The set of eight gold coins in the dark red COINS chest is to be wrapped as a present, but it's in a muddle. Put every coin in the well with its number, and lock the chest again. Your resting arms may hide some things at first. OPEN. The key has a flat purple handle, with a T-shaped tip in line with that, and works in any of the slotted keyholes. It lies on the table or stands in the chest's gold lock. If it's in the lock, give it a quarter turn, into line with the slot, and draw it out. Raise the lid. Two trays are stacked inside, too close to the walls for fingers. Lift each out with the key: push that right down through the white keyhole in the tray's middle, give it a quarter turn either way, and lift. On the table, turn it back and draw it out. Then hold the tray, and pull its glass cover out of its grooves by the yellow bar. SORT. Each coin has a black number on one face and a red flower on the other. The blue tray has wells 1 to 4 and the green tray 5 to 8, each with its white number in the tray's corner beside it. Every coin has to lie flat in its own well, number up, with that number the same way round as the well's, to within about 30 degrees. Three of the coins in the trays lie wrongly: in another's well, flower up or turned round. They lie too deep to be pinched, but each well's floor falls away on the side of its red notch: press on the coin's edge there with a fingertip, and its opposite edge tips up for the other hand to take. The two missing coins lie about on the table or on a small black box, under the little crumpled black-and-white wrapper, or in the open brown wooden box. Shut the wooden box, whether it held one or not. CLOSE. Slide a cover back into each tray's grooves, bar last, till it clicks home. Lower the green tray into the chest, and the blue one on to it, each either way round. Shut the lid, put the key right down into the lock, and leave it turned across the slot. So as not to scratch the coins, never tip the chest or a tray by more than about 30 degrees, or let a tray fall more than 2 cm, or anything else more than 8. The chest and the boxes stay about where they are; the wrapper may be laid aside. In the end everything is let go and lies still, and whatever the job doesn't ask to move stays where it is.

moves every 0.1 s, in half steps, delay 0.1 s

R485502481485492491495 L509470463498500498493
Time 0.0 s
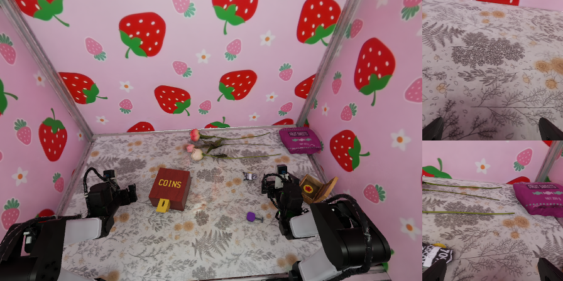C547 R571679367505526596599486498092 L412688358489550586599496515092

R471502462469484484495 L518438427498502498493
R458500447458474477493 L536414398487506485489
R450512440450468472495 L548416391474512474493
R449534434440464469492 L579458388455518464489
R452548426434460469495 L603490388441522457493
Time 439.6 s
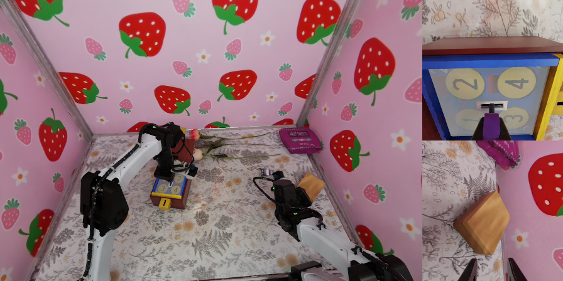C547 R590678346559548565563423499032 L464677358502600498482498402012

L500506502
L500506502
L498506502
L498504502
L498504502
L498504502
L500514500
L500522500
L500530500
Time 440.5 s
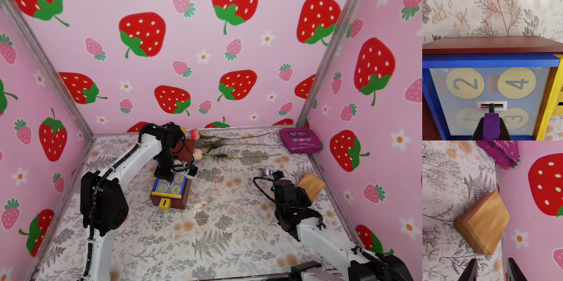C547 R590678346559548565563423499032 L464677359501600498483498402012

L500526500
L500522500
L500520500
L500518500
L500518498
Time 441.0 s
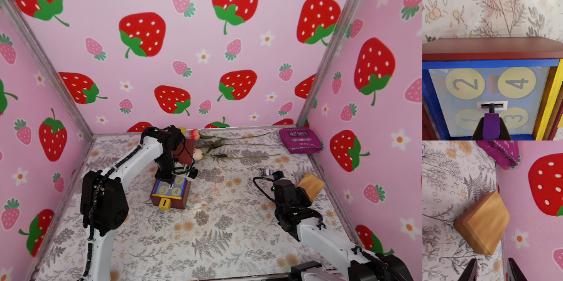C547 R590678346559548565563423499032 L463681359501600498483498402012

L500518498
L500518498
L500518498
L500518498
L500518498
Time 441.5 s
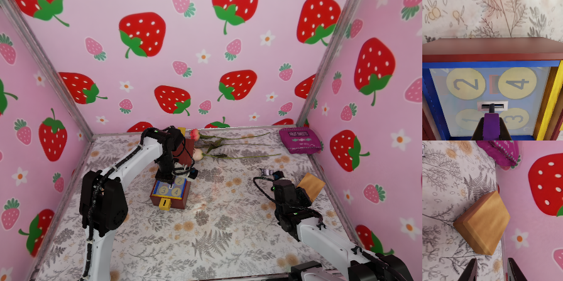C547 R590678346559548565563423499032 L463681359501600499483499402012

L500516498
L500516498
L500516498
L500512498
L500510498
L500510498
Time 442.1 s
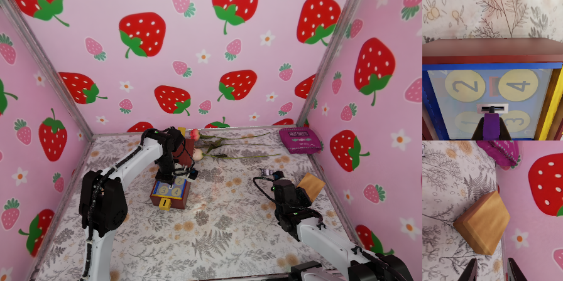C547 R590678346559548565563423499032 L463682359501600499483499402012

L500510498
L500510498
L500510498
L500508498
L500508498
L500508498
L500508498
L500508498
L500508500498456500490
L500508500498410500490
L498508500498372500490
L498508500498350500490
L498508502498340500490
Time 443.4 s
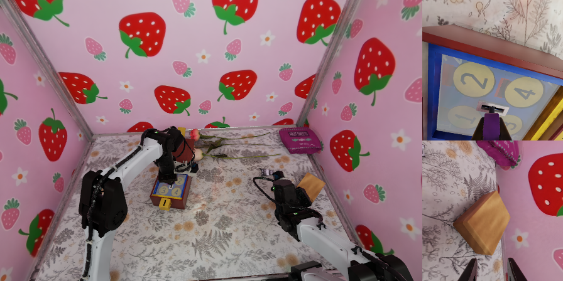C547 R590678346559548565563423499032 L463682359501600500539500408012

L498508502498336500490
L498508502496334498490
L498508502496332498490
L498508500496376498490
L502508500496422500490
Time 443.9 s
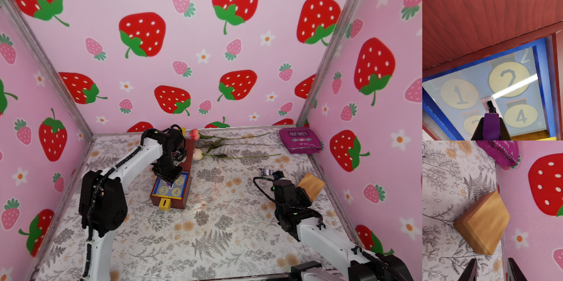C547 R590678346559548565563423499032 L463682359499600502594501467012

L502508500496460500490
L502508500496478500490
L500498500496488500490
L500488500496492500490
L500480500
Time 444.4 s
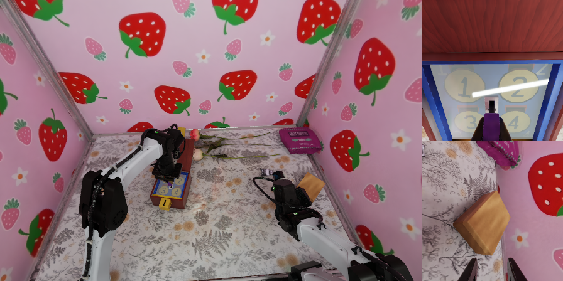C547 R590678346559548565563423499032 L463682359499600501599501484012

L502470498
L502470498
L502472498
L500476500
L500480500
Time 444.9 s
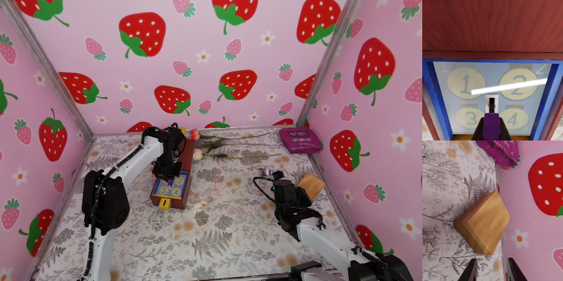C547 R590678346559548565563423499032 L463681359498600500599502485012

L500480500
L500482500
L500484500
L500490500
L502494500
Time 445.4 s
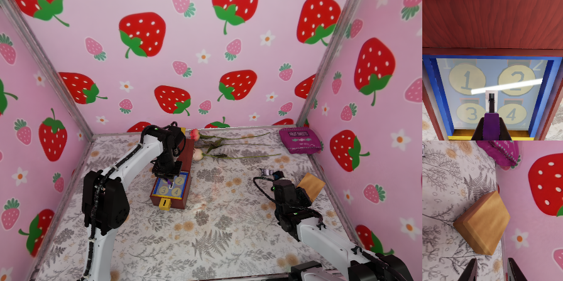C547 R590678346559548565563423499032 L463679359499600500599501485012

L502496500
hold
hold
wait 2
R462472499498494522500 L500488500
R422442496496488546500 L500476500
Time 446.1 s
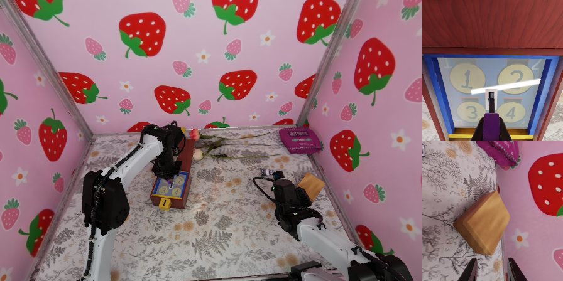C547 R589676346557550565566425500032 L463678359499600500599501485012

R387424509497484566500 L488444493502502498490
R371434514492484578500 L475422482502500500490
R372482524480482579500 L439438457
R371510536474482580500 L407452437496500506490
R368516552476480582500 L386464423496500506490
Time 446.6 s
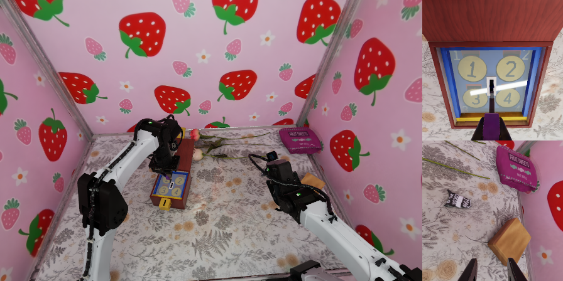C547 R568662354527566570590456506032 L459670356501600500599499485012

R361504564481478585500 L383472427
R358490573487478587500 L389482433
R356482577489478589500 L392490438506504502490
R355474583491480592500 L394492440506504502490
R355466587495480592500 L394492440508506503490
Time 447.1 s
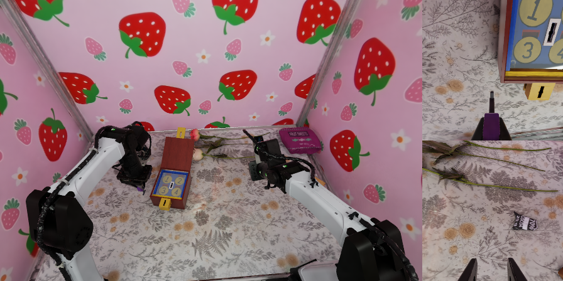C547 R544663368485577563598504519032 L436666341501600497599498487012

R353460589497480592500 L427492460506506504490
R353454589497478592500 L461496481506506504490
R353448589497478592500 L486500497504506504490
R355444591499476592500 L492506495502506504490
R357438589499476592500 L492506493
